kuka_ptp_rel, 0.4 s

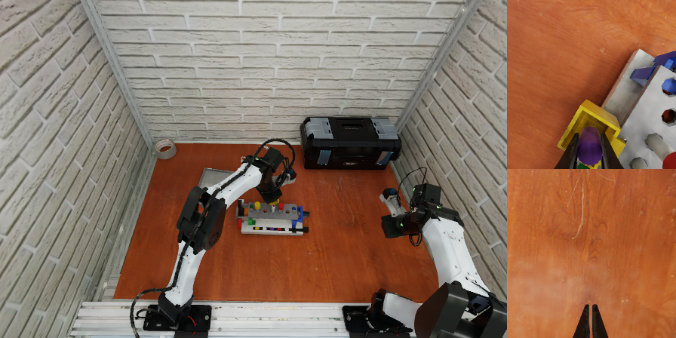R joints -21 68 53 -56 -11 -28, 248 -363 133, 36 7 -93, 17 -99 -1, 3. L joints -34 124 106 -53 9 26, 393 2 86, 16 -29 -94, -89 -46 0, 20. Camera -118 80 895, 62 0 -78, 0 -100 1

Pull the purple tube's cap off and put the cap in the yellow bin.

R: GRIP(2.9)
L: PTP_REL {A1 0.01, A2 0.29, A3 -0.99, A4 1.24, A5 -0.35, A6 0.11}
L: GRIP(0.0)
